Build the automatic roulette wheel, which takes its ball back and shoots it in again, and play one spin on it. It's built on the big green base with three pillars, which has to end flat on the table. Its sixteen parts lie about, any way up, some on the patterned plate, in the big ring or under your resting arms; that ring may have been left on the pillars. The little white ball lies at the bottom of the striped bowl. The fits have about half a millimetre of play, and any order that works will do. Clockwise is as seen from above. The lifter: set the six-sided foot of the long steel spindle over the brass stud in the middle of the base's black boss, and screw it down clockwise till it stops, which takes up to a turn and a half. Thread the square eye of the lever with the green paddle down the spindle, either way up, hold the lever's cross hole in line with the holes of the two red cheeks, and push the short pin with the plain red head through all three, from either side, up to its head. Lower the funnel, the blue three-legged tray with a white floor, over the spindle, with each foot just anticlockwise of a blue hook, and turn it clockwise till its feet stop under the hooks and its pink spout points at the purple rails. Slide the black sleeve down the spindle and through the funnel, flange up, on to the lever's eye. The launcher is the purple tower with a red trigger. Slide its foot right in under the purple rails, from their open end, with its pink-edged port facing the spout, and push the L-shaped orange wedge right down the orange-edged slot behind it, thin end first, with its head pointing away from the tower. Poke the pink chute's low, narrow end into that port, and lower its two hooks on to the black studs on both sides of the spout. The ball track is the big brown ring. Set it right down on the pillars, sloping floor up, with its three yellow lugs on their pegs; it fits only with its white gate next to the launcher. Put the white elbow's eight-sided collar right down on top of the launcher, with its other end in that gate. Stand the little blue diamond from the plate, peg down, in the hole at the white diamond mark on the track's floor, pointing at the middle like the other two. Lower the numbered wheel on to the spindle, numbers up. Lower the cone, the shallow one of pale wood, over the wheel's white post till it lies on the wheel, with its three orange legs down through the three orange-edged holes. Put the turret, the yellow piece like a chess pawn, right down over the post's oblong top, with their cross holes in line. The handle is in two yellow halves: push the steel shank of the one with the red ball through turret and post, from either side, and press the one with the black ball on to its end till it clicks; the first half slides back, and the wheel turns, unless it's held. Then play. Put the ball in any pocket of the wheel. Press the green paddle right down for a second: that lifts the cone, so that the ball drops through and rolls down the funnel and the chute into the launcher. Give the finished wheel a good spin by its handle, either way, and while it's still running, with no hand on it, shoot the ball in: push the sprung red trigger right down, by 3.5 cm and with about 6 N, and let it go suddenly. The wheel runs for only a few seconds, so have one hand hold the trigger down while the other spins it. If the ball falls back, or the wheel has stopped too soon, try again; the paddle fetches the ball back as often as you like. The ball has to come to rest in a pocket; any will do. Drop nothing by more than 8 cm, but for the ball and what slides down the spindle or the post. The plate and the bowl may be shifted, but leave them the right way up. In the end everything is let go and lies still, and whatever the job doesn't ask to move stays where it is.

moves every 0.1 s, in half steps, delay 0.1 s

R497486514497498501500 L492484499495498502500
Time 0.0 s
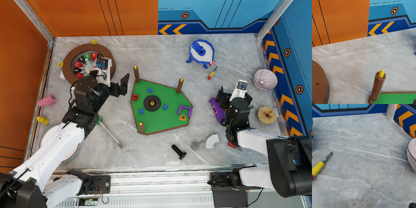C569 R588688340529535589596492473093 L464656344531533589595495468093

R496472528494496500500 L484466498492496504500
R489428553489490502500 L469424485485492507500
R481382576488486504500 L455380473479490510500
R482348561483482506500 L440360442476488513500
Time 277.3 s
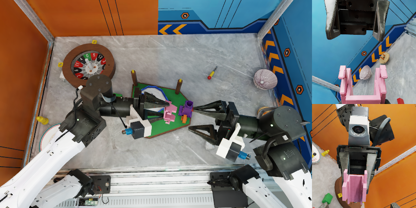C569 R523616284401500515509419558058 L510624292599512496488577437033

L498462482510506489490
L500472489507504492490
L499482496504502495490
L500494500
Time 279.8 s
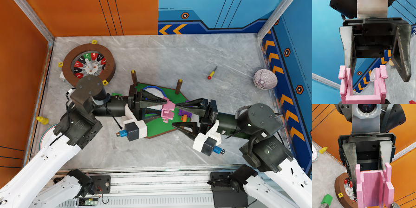C569 R512619288402502520510420559058 L508618292600506498494581442033

R487478489503492503500 L512508483497510501490
R487478489503492503500 L512508483497510501490
R487478489503492503460 L512508483497510501490
R487478489503492503460 L512508483497510501490
R485488484499488502461 L513506488500508500490
R487490483499488502481 L513510488499508502490
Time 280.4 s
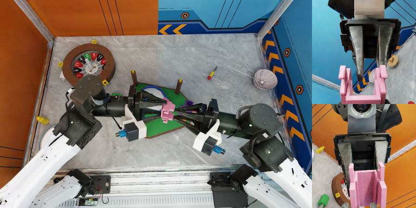C569 R512618288402502521511420559012 L508617292600506498494581442033

R490484488503490503495 L514514486497508503490
R490486488503490503500 L514510486497508501490
R490486488503492503500 L513512488497508501490
R490486488503492503500 L514512486499508502490
R490486488503492503500 L514510486497508501490
R490486488503492503500 L514510486497508501490
R490486488503492503500 L514510486499508502490
R490486488503492503500 L514510486499508502490
R490486488503492503500 L514510486497508501490
R490486488503492503500 L514510486499508502490
R490486488503492503500 L514510486499508502490
R490486488503492503500 L514510486499508502490
R490486488503492503540 L513510488499508502490
R490486488503492503540 L513510488499508502490
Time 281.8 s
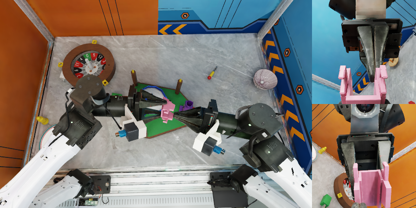C569 R512618288402502521511420558007 L508618291600507497493581441033

R490490486499490502540 L514506490
R490494488498490499519 L514506490
R490492488499492502511 L513508488500506500490
R491490490501492503500 L514512486497508501490
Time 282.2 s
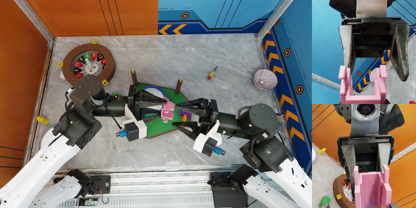C569 R512618288402501520511420558057 L508617292600506498494581442033

R491490490501494503500 L512514485497510501490
R491490490501494503500 L512514485497510501490
R491490490501494503500 L512514483497510501490
R491490490501492503500 L512514485497510501490
R491490490501492503500 L512514485497510501490
R491490490501492503500 L512514483497510501490
R491490490501492503500 L512514483497510501490
R491490490501492503500 L512514483497510501490
R491490490501492503500 L512514483497510501490
R491490490501492503500 L512514483497510501490
R491490490501492503500 L512514485497510503490
R509496493500496500500 L512514485497510503490
R527502495500500500500 L512514483497510501490
R527502495 L512514485497510501490
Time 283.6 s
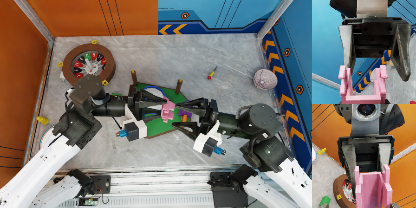C569 R512618287402501519510420558057 L508617292600506498494581442033

R532506493 L511514487497508501490
R533498484 L503514503
R536494483 L498510510
R531494479 L499508508
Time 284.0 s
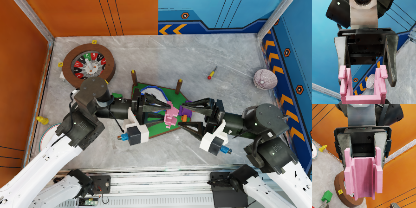C569 R517619288402502521511420559057 L510617288599506492490581442033

R524498481 L497508508
R521500484 L497508508
R520502486 L498506506
R520500486 L499502504
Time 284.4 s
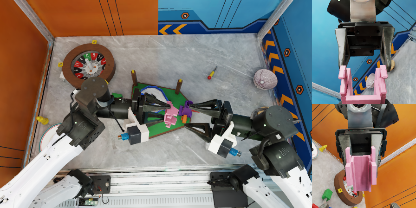C569 R521619287402502521511420559057 L510618289600507493490581442033

R518500485
R514498486
R509500488
R504500489
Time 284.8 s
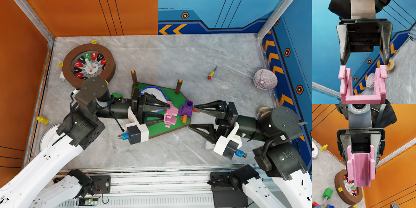C569 R524618286402501520511420558057 L510618289600507493490581442033

R503500491
R502500494
R502500494
R504500495
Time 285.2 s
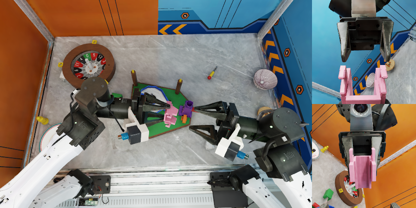C569 R524618285402501519510419558057 L510618289600507493490581442033

R503498497
hold
hold
hold
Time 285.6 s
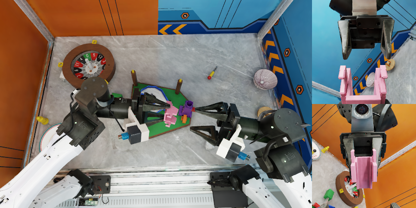C569 R524618285402501519510419558057 L510618289600507493491581442033

hold
R514502509501502496500 L509500512501502498490
R527504518501504492500 L519498524499504496490
R547498530500504487500 L534500540499508491490
R554488528502502488500 L541494545500512487490
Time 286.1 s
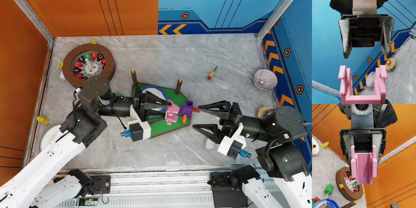C569 R528620287403504522510420559057 L512621292600507493491580440033

R550480520504498489500 L541480540506514483490
R528486500503492492500 L524462522510512484490
R515488495499490496500 L519456513512512483490
R511486498501492498500 L517458511512512485490
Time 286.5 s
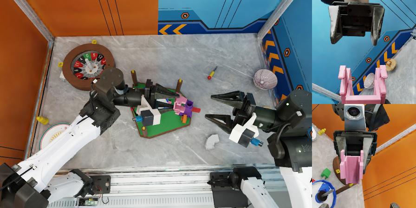C569 R536618293404509527508419558057 L518625300599504490491578438033

R508482501501494498500 L517466511509510486490
R497484501 L511476506505508491490
R484486496 L505474498505506493490
R480488497 L502472494506506494490
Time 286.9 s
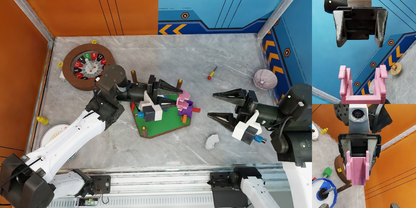C569 R537618295404511526507419558057 L520623302599500487493580440033

R478488501 L501474496506504496490
R483490506 L501476496503504497490
R484492509 L501478496503504497490
R483496511 L501484496
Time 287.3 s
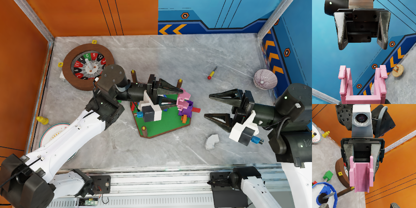C569 R534617294403510523505419558057 L520622301599498486493581441033

R488498510 L501494498
R492500510
R496502511
R495502509
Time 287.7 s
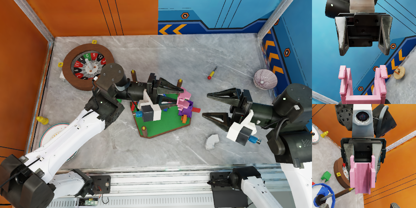C569 R533616294403510524505418557057 L520620301599498485493581442033

R495504507
R496502505
R498502506
R499502504
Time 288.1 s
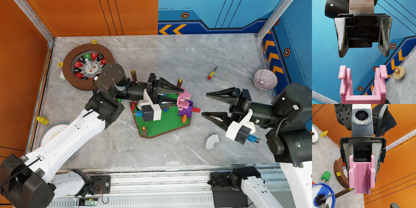C569 R532617295403510524506418558057 L520620301599498485493581442033

hold
hold
hold
hold
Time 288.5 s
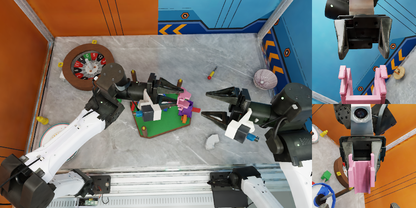C569 R532617295404510524506419558057 L520620301599498485493581442033

R496500501
R491500501
R482502504
R474502507
R470502512
